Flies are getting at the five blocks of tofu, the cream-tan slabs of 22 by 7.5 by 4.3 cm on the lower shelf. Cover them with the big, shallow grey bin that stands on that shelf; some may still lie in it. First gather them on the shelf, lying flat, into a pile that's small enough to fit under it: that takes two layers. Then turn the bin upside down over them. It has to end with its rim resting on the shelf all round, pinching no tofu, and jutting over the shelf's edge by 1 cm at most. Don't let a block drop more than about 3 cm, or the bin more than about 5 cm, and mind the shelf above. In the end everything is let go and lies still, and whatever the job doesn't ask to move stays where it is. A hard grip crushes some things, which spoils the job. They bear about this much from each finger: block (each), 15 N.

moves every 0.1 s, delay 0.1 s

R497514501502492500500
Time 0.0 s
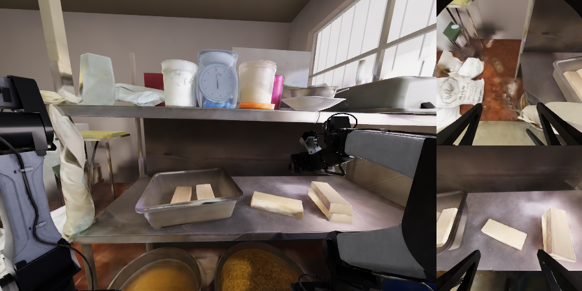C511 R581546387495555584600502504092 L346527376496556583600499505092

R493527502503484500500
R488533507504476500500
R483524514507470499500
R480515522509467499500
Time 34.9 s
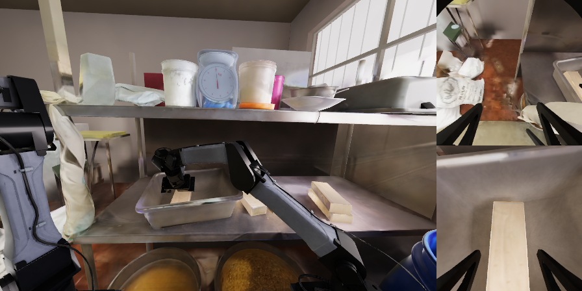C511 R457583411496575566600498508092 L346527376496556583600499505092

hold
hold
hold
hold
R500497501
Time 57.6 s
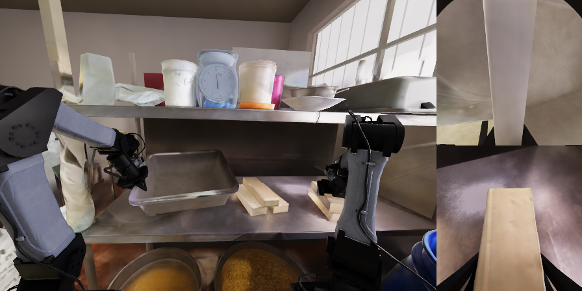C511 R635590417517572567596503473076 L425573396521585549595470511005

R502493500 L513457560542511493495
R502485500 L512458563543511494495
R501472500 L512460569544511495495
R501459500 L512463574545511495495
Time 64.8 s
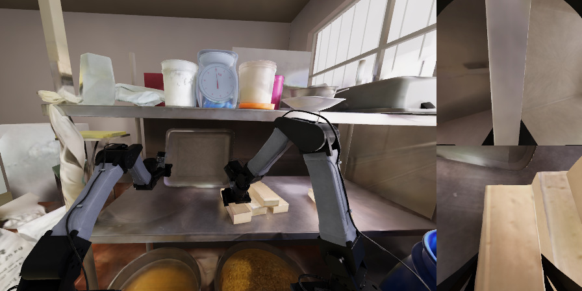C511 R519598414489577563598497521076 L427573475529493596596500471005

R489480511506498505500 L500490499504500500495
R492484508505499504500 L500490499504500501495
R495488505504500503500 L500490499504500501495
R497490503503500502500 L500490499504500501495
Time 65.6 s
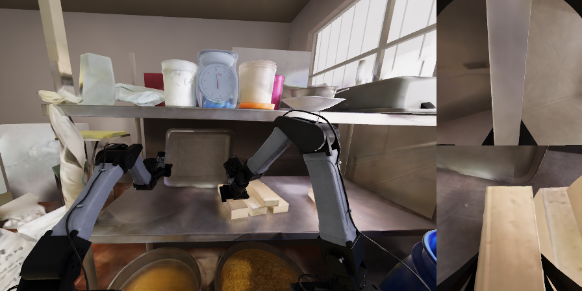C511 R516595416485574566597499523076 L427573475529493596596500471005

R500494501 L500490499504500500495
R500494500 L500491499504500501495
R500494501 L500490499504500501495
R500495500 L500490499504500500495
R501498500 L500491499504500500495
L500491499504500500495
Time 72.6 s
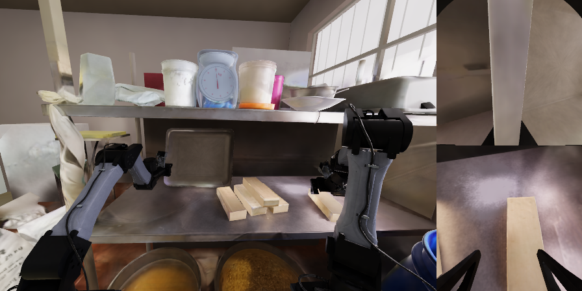C511 R627585412513574566598499481092 L427573475529493596596500471005

R510494506504496502500 L500493499503500500495
R506494506504495502500 L500493499503500500495
R505493507504495502500 L500493499503500501495
R505492507504496502500 L500493499503500500495
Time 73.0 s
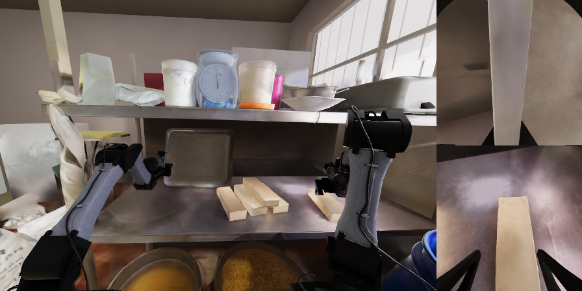C511 R632586412513574566598500480092 L427573475529493596596500471005

R505492507504496501500 L500493499503500500495
R505493506503496501500 L500493499503500500495
R503493506503496502500 L500493499503500501495
R500493506503495502500 L500493499503500500495
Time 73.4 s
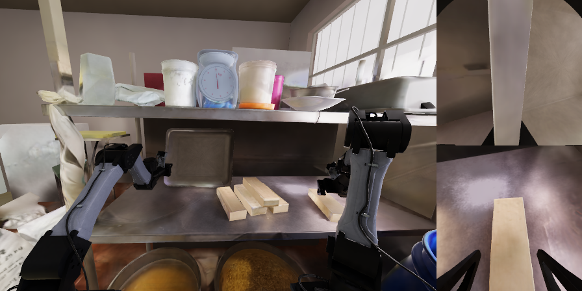C511 R635586412515574566598499479092 L427573475529493596596500471005

R497493506503495502500 L500493499503500500495
R495493506503495502500 L500493499503500500495
R495493505503495502500 L500493499503500500495
R496493505503495502500 L500493499503500500495
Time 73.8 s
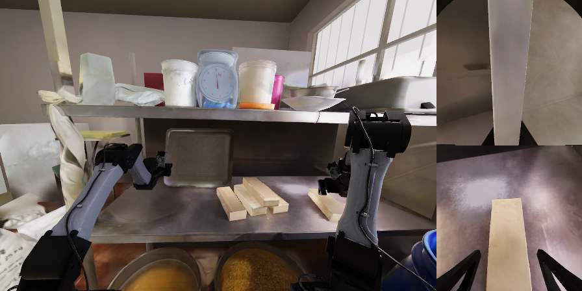C511 R635585412514573566598499480092 L427573475529493596596500471005

R496494504503496502500 L500493499503500500495
R497497502501497502500 L500493499503500500495
R497500500 L500493499503500500495
R497501499 L500493499503500500495
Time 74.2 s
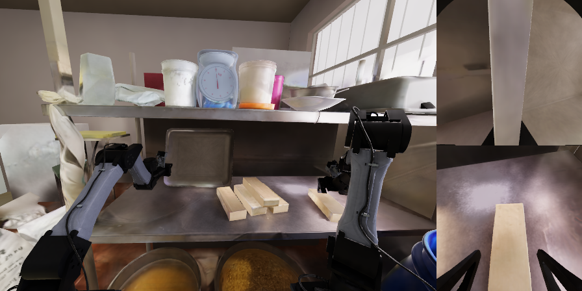C511 R634583414511571569599501484092 L427573475529493596596500471005

R498503498 L500493499503500500495
R499503498 L500494499503500500495
R499503498 L500493499503500500495
R500502499 L500493499503500500495
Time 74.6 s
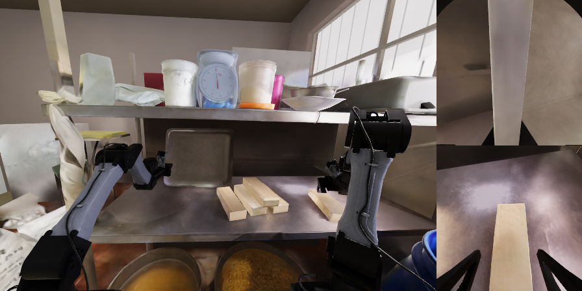C511 R634584414510572569599502484092 L427573475529493596596500471005

L500493499503500500495
L500493499503500500495
L500493499503500500495
L500494499503500500495
L500494499503500500495
R503514502500501500500 L500493499503500500495
R505528504 L500493499503500501495
R506540507 L500494499503500500495
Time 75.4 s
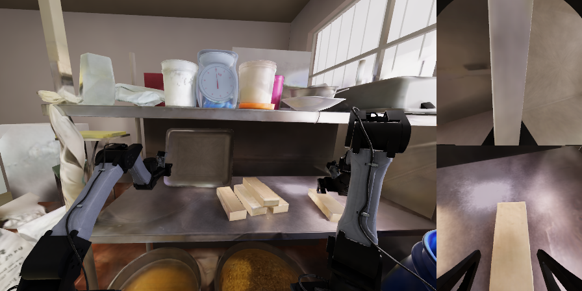C511 R634587414509573568599503484092 L427572475529493596596500471005

R505544508 L500494499503500500495
R503528506503502498495 L500494499503500500495
R502512505503502497495 L500494499503500500495
R502498505504502496495 L500494499503500500495
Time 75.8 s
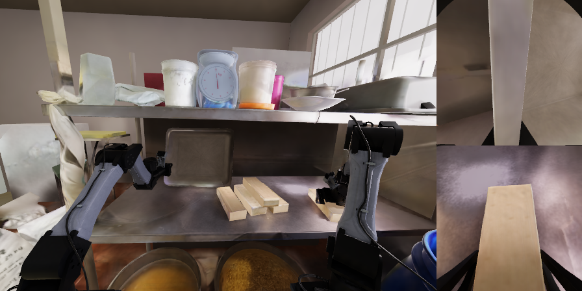C511 R635599415508575566599504484087 L427572475529493595596500471005

R503496504504502497495 L500494499503500500495
R502498501502502498495 L500494499503500500495
R501500499501502499495 L500494499503500500495
R499501499501502499495 L500494499503500500495
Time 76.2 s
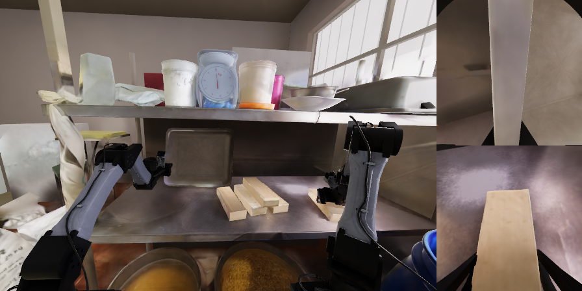C511 R636598416510572568599502484081 L427572475529493595596500471005

R501501498500502499495 L500494499503500500495
R501500499500502499495 L500494499503500500495
R502498500500501499495 L500494499503500501495
R502498500500501499495 L500494499503500500495
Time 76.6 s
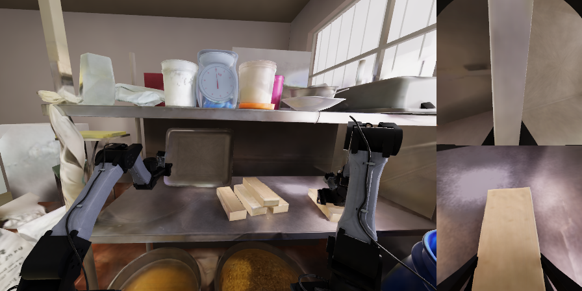C511 R635599416509572569599503483076 L427572475529492595596500471005

R502498500500501499495 L500494499503500500495
R502487500500501499508 L500495499503500500495
R502475500 L500494499503500500495
R502454500 L500494499503500500495
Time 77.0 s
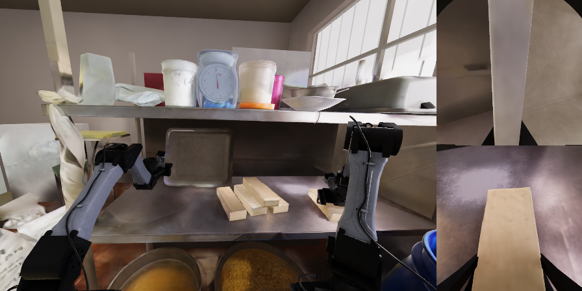C511 R635599416510572568598503483076 L427572475529492595596500471005

R502434500 L500494499503500500495
R490429503504498498500 L500494499503500500495
R479426510509496496500 L500494499503500501495
R475431516513494494500 L500494499503500500495
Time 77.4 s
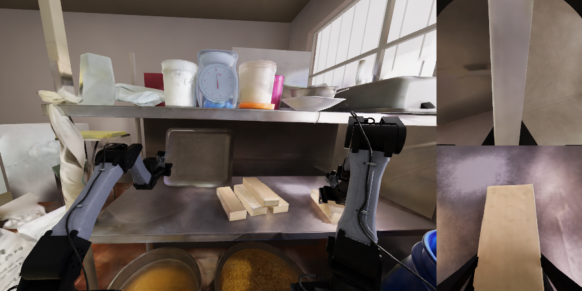C511 R632594409510581558597504478076 L427572475529492595596500471005

R467437517515492495500 L500494499503500500495
R462445513514492496500 L500494499503500501495
R460448509513493496500 L500494499503500500495
R473450512514495496500 L500495499503500500495
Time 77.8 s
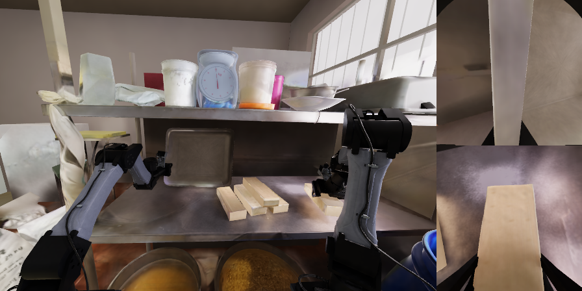C511 R620587408507580560599504483076 L427572475529492595596500471005

R474446514516495496500 L500494499503500500495
R473444515517495495500 L500494499503500500495
R466443513517494495500 L500494499503500500495
R472446515516494496500 L500494499503500500495
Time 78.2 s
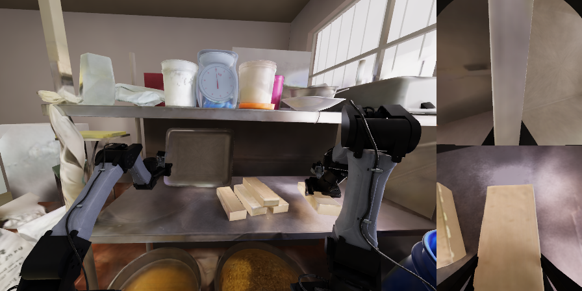C511 R610583407506579561599503486076 L427572475529492595596500471005

R472447515517494496500 L500494499503500500495
R471449513517495496500 L500494499503500500495
R463448510517495496500 L500494499503500500495
R471450514517495497500 L501494499503500500495
